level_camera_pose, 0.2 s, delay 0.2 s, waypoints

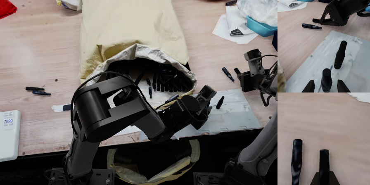R 370 702 517, -20 62 76, 97 0 26, 14. L 196 674 371, 72 41 56, 61 1 -79, 36. Camera 717, -5 84 54, 100 6 0
R593675379480562576597500526014 L549669343572541556561501421036

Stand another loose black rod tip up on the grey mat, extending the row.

R591670374477572565597521510000 L540661337573540556561500420036
